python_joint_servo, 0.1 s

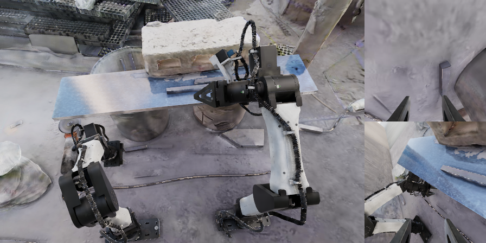R joints 0 86 115 -82 -56 -1, 287 -72 435, 35 82 -44, 52 -57 -64, 42. L joints 19 90 52 -41 19 -68, 294 253 59, 26 -25 -93, 96 -5 28, 40. Camera -96 10 920, 53 -3 -85, -10 -99 -2
right.servo_j([-0.007, 1.493, 2.013, -1.427, -0.973, -0.020])
right.gripper.move(0.042)
left.servo_j([0.324, 1.577, 0.907, -0.724, 0.327, -1.190])
left.gripper.move(0.040)

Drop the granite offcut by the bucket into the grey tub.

left.servo_j([0.283, 1.630, 1.003, -0.760, 0.305, -1.360])
